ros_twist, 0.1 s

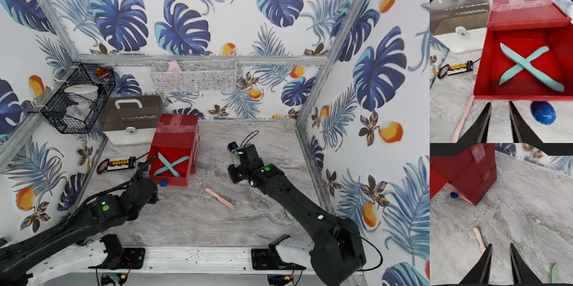R 306 -141 172, 57 30 -76, 46 -89 -1, 29. L 228 189 189, 80 0 -60, -5 -100 -7, 31. Camera -120 -64 872, 63 0 -78, 0 -100 0

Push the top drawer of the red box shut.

right_twist: {linear: {x: 0.000, y: 0.000, z: 0.000}, angular: {x: 0.00, y: 0.00, z: 0.00}}
right_gripper: {position: 0.030}
left_twist: {linear: {x: 0.139, y: -0.008, z: 0.009}, angular: {x: -0.02, y: -0.07, z: -0.01}}
left_gripper: {position: 0.032}
